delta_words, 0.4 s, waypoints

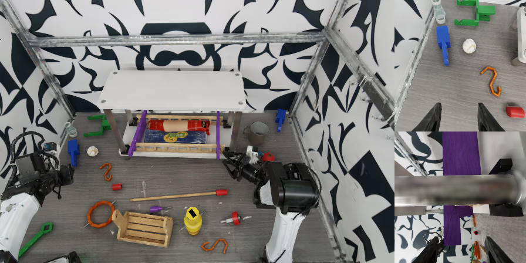R 107 779 504, -77 5 64, 3 100 -5, 57. L -479 737 427, -13 70 70, 98 0 17, 45. Camera 889, 0 77 63, 100 1 0

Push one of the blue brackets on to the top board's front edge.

R right 43 up 36 near 64 tipaway 1 ccw 1 tipright 10 open 1 L left 56 down 80 away 91 tipaway 24 ccw 8 tipleft 7 close 1
